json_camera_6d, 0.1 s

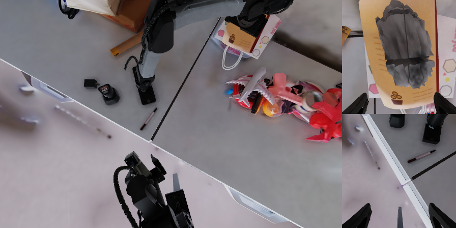R -102 179 612, -33 -41 85, 86 -51 9, 81. L 277 -346 647, 27 -30 91, 85 52 -8, 88. Camera 812, 0 -17 -99
{"right": {"position": [-0.102, 0.179, 0.612], "rotation": [-0.395, -0.756, -0.522, 0.856, -0.509, 0.089], "gripper": 0.081}, "left": {"position": [0.277, -0.346, 0.647], "rotation": [0.452, -0.797, -0.401, 0.849, 0.522, -0.081], "gripper": 0.088}}

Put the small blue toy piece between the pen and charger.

{"right": {"position": [-0.102, 0.179, 0.612], "rotation": [-0.396, -0.755, -0.522, 0.856, -0.509, 0.089], "gripper": 0.082}, "left": {"position": [0.253, -0.292, 0.653], "rotation": [0.445, -0.688, -0.574, 0.764, 0.626, -0.158], "gripper": 0.080}}
